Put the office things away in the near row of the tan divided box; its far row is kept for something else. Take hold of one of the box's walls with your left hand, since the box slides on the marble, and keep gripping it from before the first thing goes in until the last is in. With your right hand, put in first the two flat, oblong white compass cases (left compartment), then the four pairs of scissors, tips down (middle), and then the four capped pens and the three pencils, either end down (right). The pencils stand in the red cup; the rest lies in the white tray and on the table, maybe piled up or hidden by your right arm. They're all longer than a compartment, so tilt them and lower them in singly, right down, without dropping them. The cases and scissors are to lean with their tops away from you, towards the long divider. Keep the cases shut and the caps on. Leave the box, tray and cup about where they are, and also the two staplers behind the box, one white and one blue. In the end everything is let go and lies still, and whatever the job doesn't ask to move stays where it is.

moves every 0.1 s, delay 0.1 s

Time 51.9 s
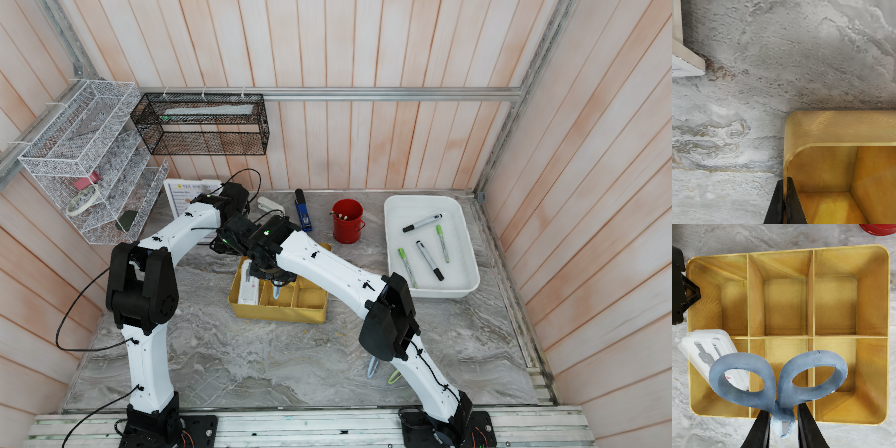C551 R460681363495592539599510490020 L428705394501598518600500492003

R491500506505500500490 L499504494
R491500505505500501490 L499504494
R490500505505500501490 L499504494
R490500505505500501490 L499504494
R490500505505500501490 L499504494
R490500506505500501490 L499504494
R490500506505500501490 L499504494
R491501505504500501490 L499504494
R491501506504500501490 L499504494
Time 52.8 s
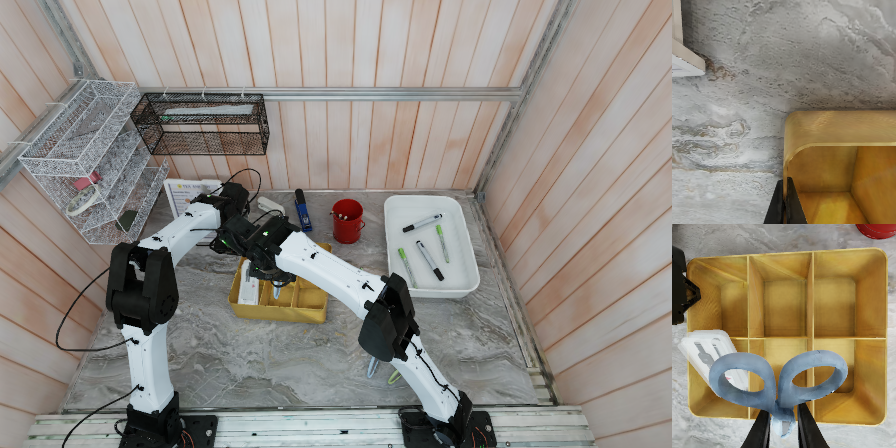C551 R460681363496592540599509490020 L428705394501598518600500492003

R491500506503500502490 L499504494
R491500506503500502490 L499504494
R491500505503500502490 L499504494
R491499505503500502490 L499504494
R491499505504500502490 L499504494
R491499505504500502490 L499504494
R491499505503500502490 L499504494
R492500505503500502490 L499504494
R492499505503500502490 L499504494
R492499505503500502490 L499504494
R492500505503500502490 L499504494
R492500505503500502490 L499504494
R488500510508500502490 L499504494
R485500515512500503490 L499504494
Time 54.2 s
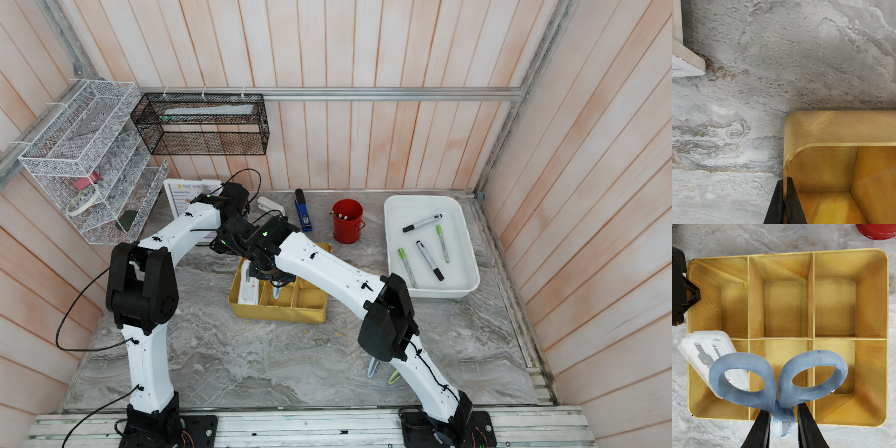C551 R459681363496591541599509490020 L428705394501598518600500492003

R486511513511499501490 L499504494
R489520508507499499490 L499504494
R490524506504499499490 L499504494
R489527506502500498490 L499504494
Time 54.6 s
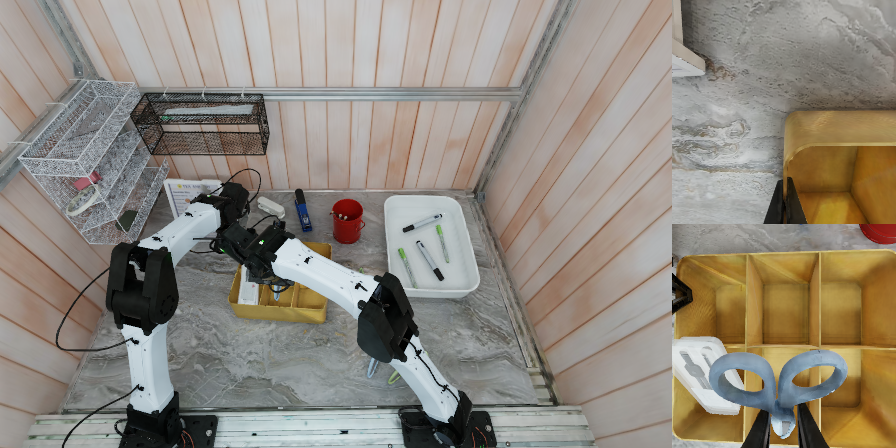C551 R458688365498590544600506492020 L428705394501598518600500492003

R489534505501500497490 L499504494
R489543504499500495490 L499504494
R489544503500500496490 L499504494
R488541502 L499504494
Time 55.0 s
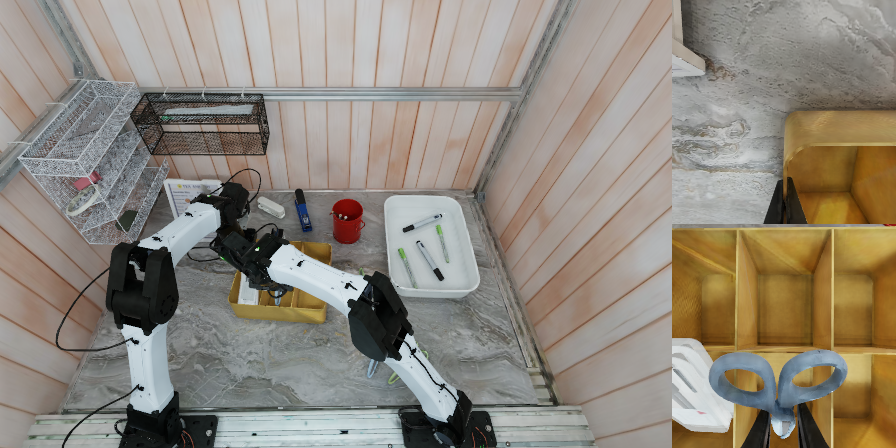C551 R457697365502591542600502492020 L428705394501598518600500492003

R491534498501500499490 L499504494
R493528495501500499490 L499504494
R494519497 L499504494
R494512500 L499504494
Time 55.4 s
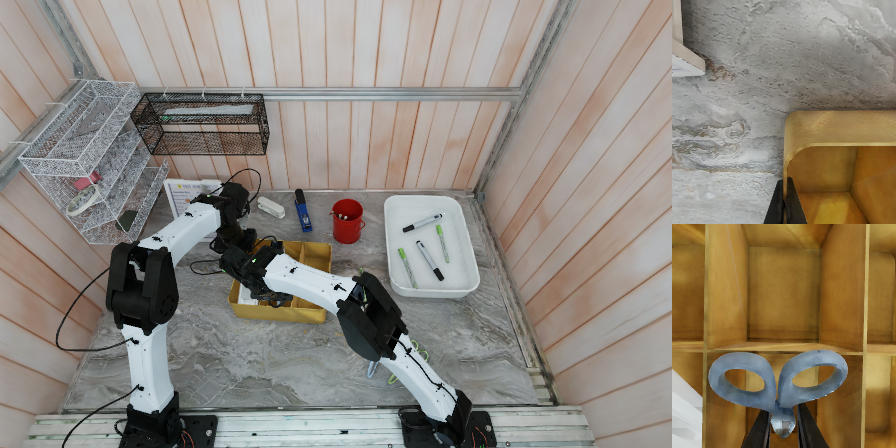C551 R457706363505592540600497493020 L428705394501598518600500492003

R494507502503502502514 L499504494
R494506503503502502513 L499504494
R495506503503502501512 L499504494
R495504502503502501500 L499504494
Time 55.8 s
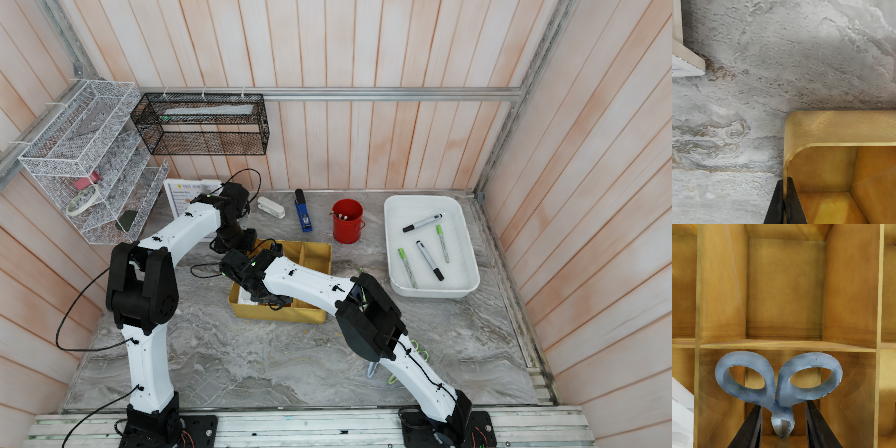C551 R457708363505592540600497494031 L428705394501598518600500492003

R495504503503502501500 L499504494
R495504502502502501500 L499504494
R499495498501502500500 L499504494
R503486494499502498500 L499504494
R503470494501500500500 L499504494
R501456495504497502500 L499504494
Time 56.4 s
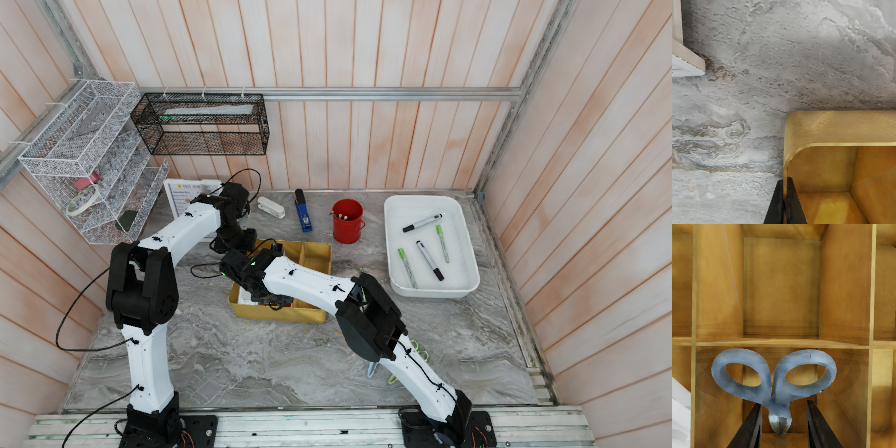C551 R458706362506592539600496493032 L428705394501598518600500492003

R514451496506494504505 L499504494
R528442498508492507505 L499504494
R538448503508492508506 L499504494
R541460509508494507500 L499504494
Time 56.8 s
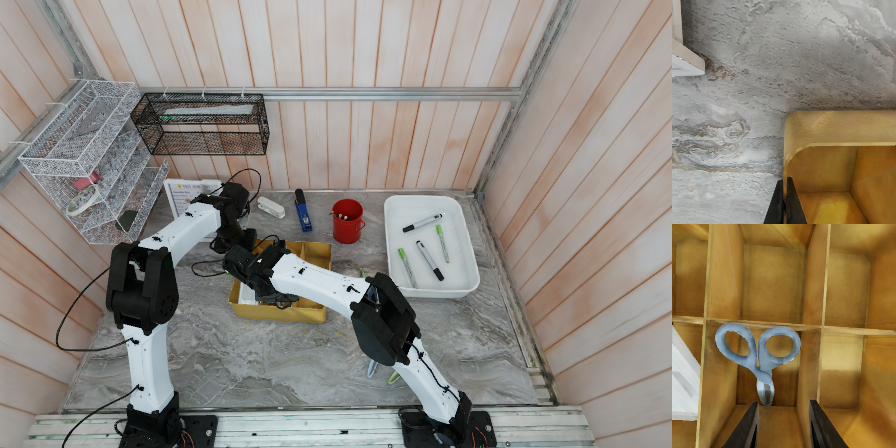C551 R463697359503591541600497499037 L428705394501598518600500493003

R539477516506496506500 L498504494
R536492518504496505500 L498504494
R532496516503496506500 L499504494
R531494516502496507500 L499504494
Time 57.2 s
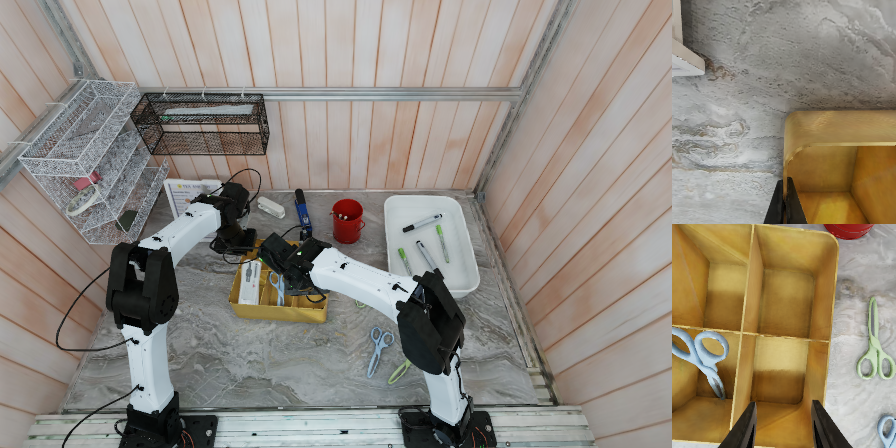C551 R480692361502590543600497502039 L428705394501598518600500493003

R516489513503496508500 L499504494
R515491514504497509505 L498504494
R518496515503497508505 L498504494
R527501515502497507500 L498504494
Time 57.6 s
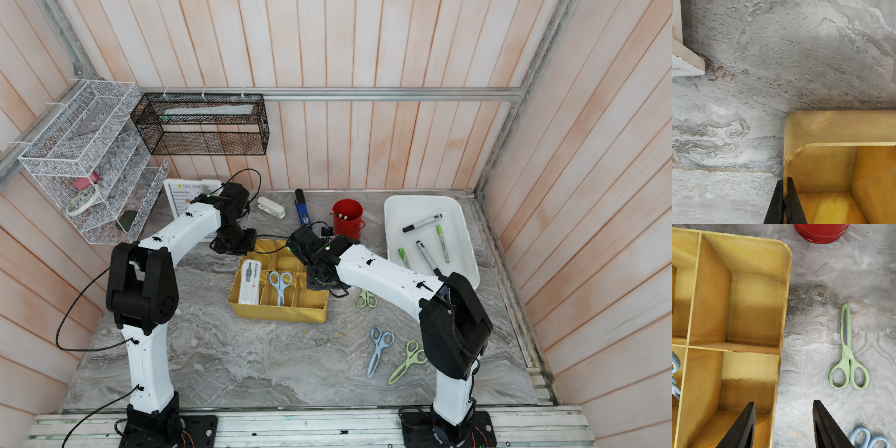C551 R491693364500591542600499503043 L428705394501598518600500493003

R517496514503498507500 L499504494
R517498514504498507500 L499504494
R517502513504498506500 L499504494
R521507512503498505500 L498504494
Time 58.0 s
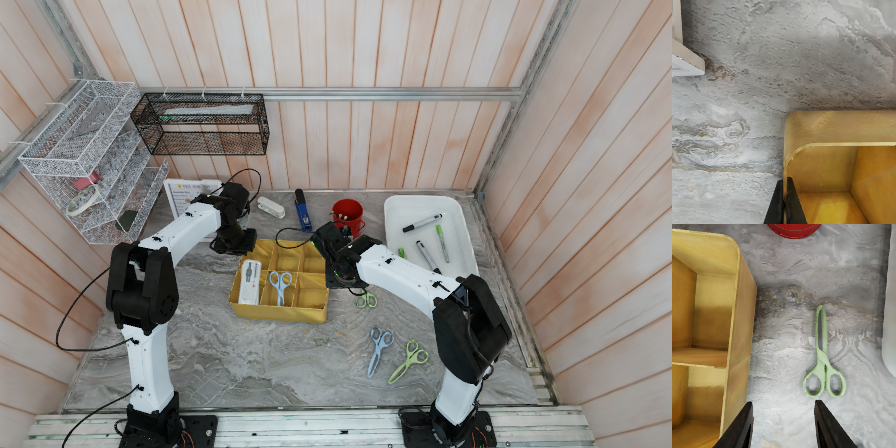C551 R502696366499592540600500503044 L428705394501598518600500493003

R516503513503499505500 L498504494
R511501512504498504500 L498504494
R506500510505497504500 L499504494
R504502508505497504500 L499504494
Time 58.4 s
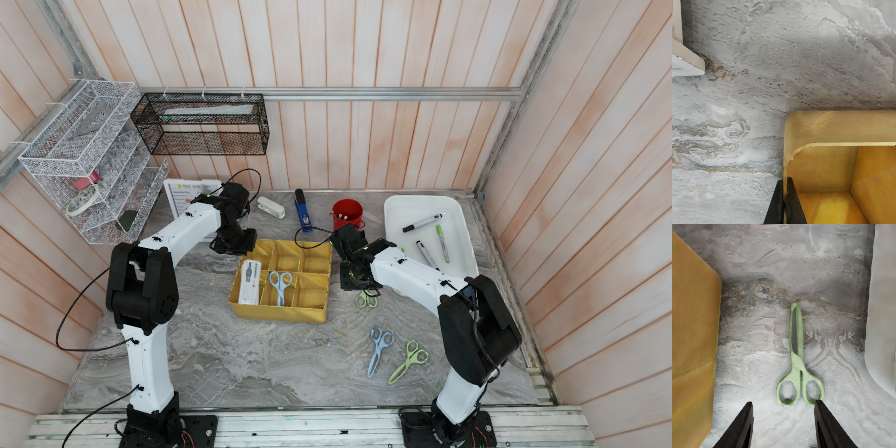C551 R510701367501593538600498502044 L428705394501598518600500493003

R505501509505498504500 L499504494
R504499510505499504500 L498504494
R499494510506499505500 L498504494
R497493509506499505500 L499504494
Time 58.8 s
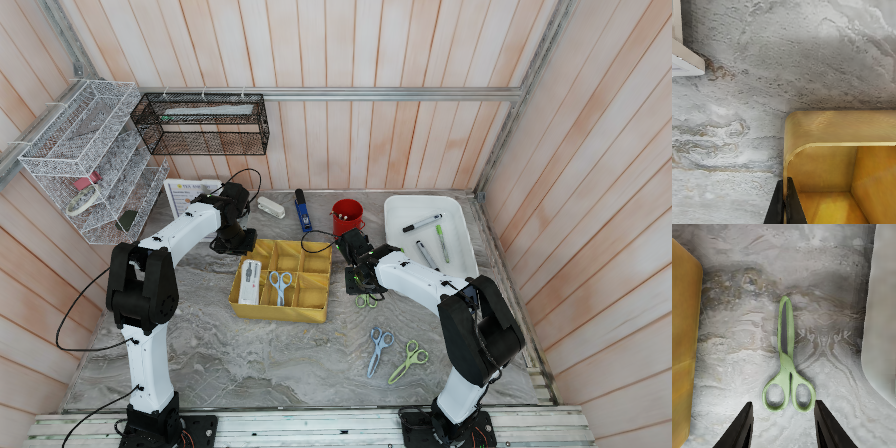C551 R514705367502593537600497504044 L428705394501598518600500493003

R497494509505499505500 L499504494
R499496509505499504500 L498504494
R500497508505499504500 L498504494
R501498508505499504500 L499504494
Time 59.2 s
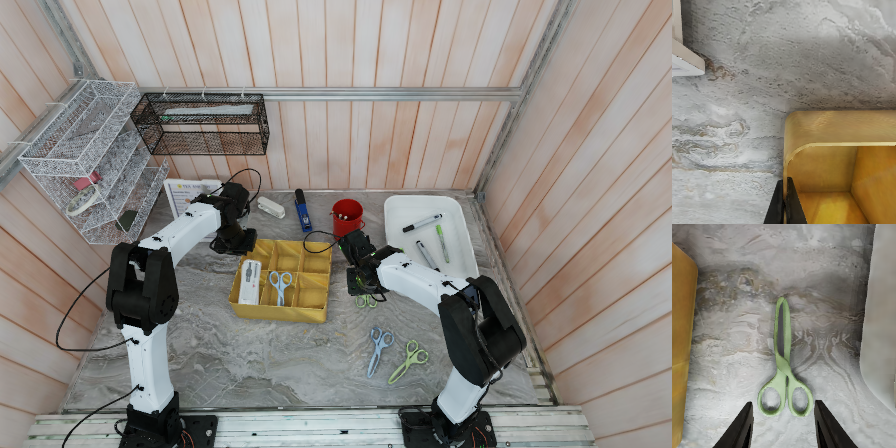C551 R515706367501593537600497505044 L428705394501598518600500493003

R499495508504499504500 L499504494
R496491509505500505500 L499504494
R494489509505500505500 L498504494
R493489509505500505500 L498504494
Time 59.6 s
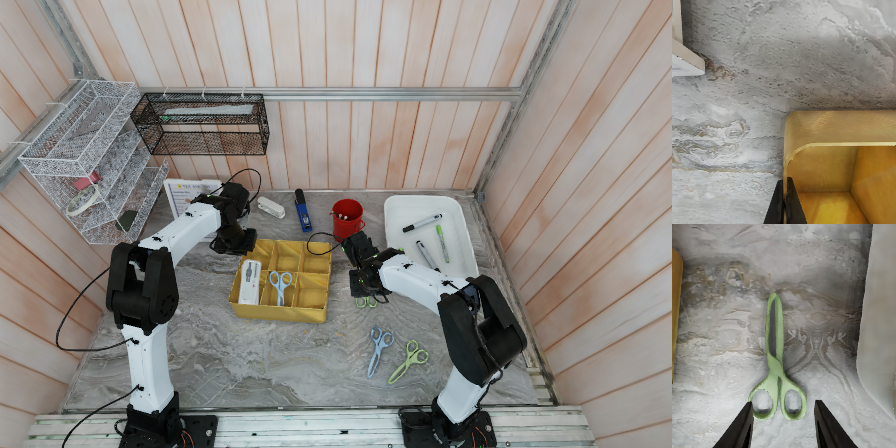C551 R516708367502593537600496505044 L428705394501598518600500493003

R493489508505500505500 L498504494
R493490508505500505500 L499504494
R494490508505500505500 L499504494
R494489509505500505500 L499504494
R494490508505500505500 L498504494
R494490508505500505500 L498504494
R494490508505500505500 L499504494
R494490508505500505500 L499504494
R494490507505500505500 L499504494
R494490507504500505500 L498504494
R494490507504500505500 L498504494
R495490507504500504500 L498504494
R494490507504500504500 L499504494
R495490507504500504500 L499504494
R495490507504500504500 L499504494
R495490507504500504500 L498504494
R495490507504500504500 L498504494
R495490507504500504500 L498504494
R495490507504500504500 L499504494
R495490507504500504500 L499504494
R495491507504500504500 L499504494
R496494505503500503500 L499504494
